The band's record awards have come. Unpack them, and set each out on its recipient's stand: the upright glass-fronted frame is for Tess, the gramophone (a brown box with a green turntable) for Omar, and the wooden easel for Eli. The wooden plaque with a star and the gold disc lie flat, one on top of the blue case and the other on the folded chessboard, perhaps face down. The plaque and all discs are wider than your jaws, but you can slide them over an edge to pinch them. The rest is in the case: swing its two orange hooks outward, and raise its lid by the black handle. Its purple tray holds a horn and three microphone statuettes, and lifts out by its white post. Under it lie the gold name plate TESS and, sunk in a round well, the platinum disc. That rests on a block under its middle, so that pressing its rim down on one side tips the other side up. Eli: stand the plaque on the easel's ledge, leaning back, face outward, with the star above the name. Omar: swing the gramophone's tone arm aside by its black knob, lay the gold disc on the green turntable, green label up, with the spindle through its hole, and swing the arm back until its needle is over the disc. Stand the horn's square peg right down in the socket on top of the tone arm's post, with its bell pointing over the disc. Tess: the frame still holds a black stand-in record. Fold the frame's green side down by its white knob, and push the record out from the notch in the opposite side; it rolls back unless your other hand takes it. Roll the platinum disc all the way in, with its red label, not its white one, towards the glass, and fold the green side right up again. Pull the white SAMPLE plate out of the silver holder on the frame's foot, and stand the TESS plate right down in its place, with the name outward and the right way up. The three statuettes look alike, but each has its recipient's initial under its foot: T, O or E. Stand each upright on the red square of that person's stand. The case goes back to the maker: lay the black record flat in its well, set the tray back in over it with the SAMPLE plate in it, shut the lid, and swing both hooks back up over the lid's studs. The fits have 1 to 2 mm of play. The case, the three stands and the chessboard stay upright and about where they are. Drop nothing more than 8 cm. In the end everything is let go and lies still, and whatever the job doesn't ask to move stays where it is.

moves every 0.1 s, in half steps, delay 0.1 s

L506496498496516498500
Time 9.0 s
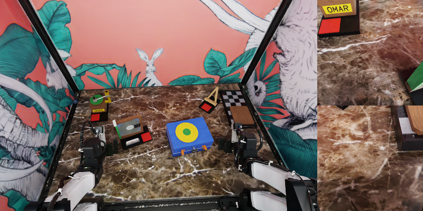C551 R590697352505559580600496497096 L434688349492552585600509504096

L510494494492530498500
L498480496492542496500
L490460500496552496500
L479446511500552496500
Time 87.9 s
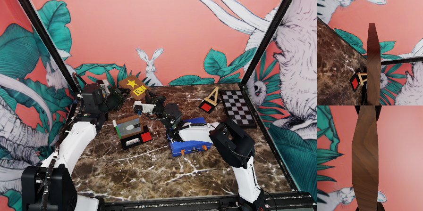C551 R486643390444480580535406501009 L468635382554526580541409502008

R500500500500500500509
hold
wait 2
R519496477502500502500
R536492454504500504500
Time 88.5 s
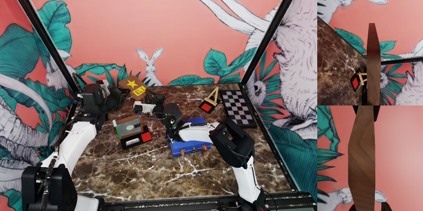C551 R486643390444480580535406501019 L468636382554526580541409502008

R543490446504502506500
R530498449502500502500
R516512457500498498500
R521540475489496479500
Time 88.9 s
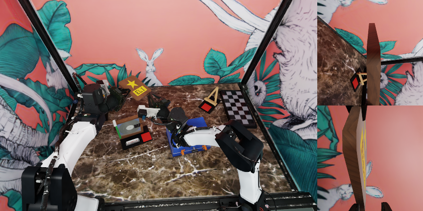C551 R491642383443479580536407500019 L468636382554526580541409502008

R529556489480492465500
R540556498472490457522
R550558500468488452522
R558568501462486450512
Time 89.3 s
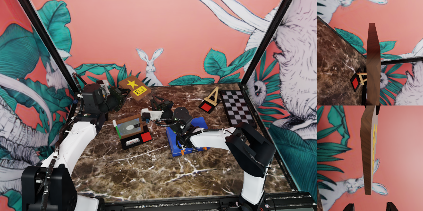C551 R496644381439490579525403507034 L468636382554526580541409502008

R556584495454482446500
R557594489448478448500
R557592483444476449500
R559574483442474457500 L516504497508512510494
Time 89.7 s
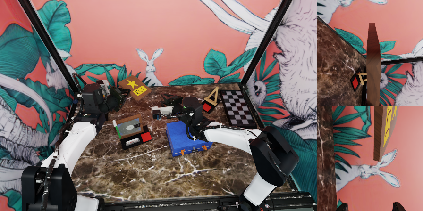C551 R506648382436516575504403524040 L468635382554526580541409502008

R561556479442474463500 L534508496515524521494
R561556477437474471500 L550516496521534529494
R559564471435476475500 L562526499523542533494
R558570467431476481500 L566532503522544535494
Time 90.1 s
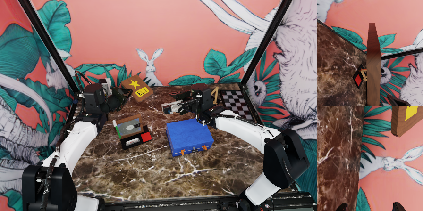C551 R517650384435541564488412545040 L472636381559525577548412493008

R558572465429476485500 L566528505524544535494
R556572466426478491500 L566520505529546533494
R556574466422478496500 L568522501531546533494
R554570464422480502500 L566526501531546531494
